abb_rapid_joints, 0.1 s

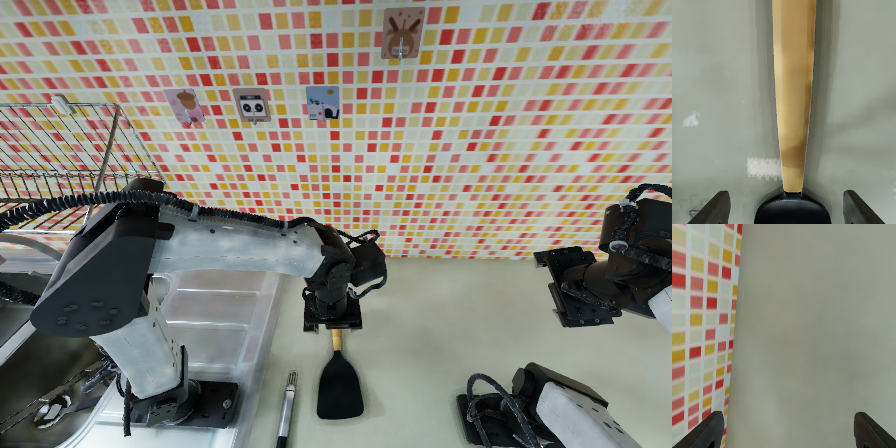R joints -25 45 42 -55 0 61, 188 -397 155, 48 -22 -85, -88 -14 -46, 80. L joints -62 104 70 -57 3 -67, 138 27 49, -7 -1 -100, 9 -100 0, 67. Camera -80 -4 565, 73 6 -68, 5 -100 -3
T_ROB_R: MoveAbsJ [-25.1,44.8,41.5,-55.0,0.0,60.5], vmax, fine, tool0;
T_ROB_R: g_MoveTo 79.9;
T_ROB_L: MoveAbsJ [-62.0,104.2,69.5,-56.6,3.4,-67.0], vmax, fine, tool0;
T_ROB_L: g_MoveTo 67.5;

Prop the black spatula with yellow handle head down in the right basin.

T_ROB_R: g_MoveTo 80.0;
T_ROB_L: MoveAbsJ [-62.8,104.2,69.6,-56.0,0.5,-67.9], vmax, fine, tool0;
T_ROB_L: g_MoveTo 68.7;
